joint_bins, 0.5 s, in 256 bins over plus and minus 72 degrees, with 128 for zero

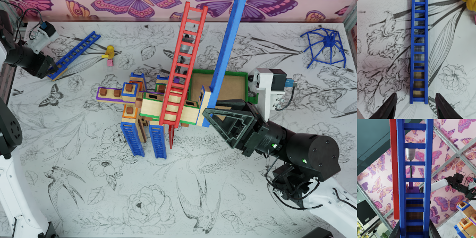R joints 29 67 31 65 -40 64, 233 -50 380, 26 89 38, 76 6 -65, 31. L joints 17 140 123 -55 20 50, 539 402 62, 36 -24 -90, -59 -81 -2, 54. Camera 3 2 866, 40 0 -92, 0 -100 0

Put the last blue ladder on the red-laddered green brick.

128 128 128 128 128 128 0 128 128 128 128 128 128 153
